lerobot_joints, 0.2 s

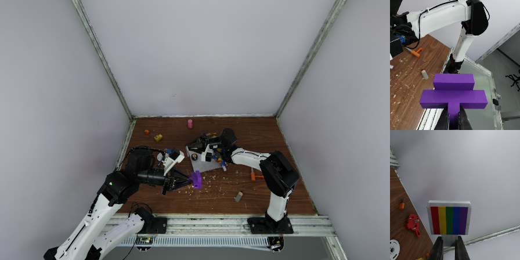R joints 36 108 66 56 -66 -57, 285 93 284, -21 97 9, 36 0 93, 15. L joints -34 45 65 -51 51 -8, 91 85 357, -1 -95 -33, -84 -17 52, 12. Camera -130 49 910, 64 2 -77, 0 -100 -2
{"right_j1.pos": 35.7, "right_j2.pos": 107.9, "right_j3.pos": 65.8, "right_j4.pos": 55.9, "right_j5.pos": -65.8, "right_j6.pos": -57.2, "right_grip.pos": 16, "left_j1.pos": -34.4, "left_j2.pos": 45.5, "left_j3.pos": 65.3, "left_j4.pos": -51.0, "left_j5.pos": 51.2, "left_j6.pos": -8.4, "left_grip.pos": 12}

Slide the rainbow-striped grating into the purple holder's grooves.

{"right_j1.pos": 37.2, "right_j2.pos": 100.6, "right_j3.pos": 57.6, "right_j4.pos": 59.1, "right_j5.pos": -60.1, "right_j6.pos": -59.1, "right_grip.pos": 0, "left_j1.pos": -34.4, "left_j2.pos": 45.5, "left_j3.pos": 65.3, "left_j4.pos": -51.0, "left_j5.pos": 51.2, "left_j6.pos": -8.4, "left_grip.pos": 0}
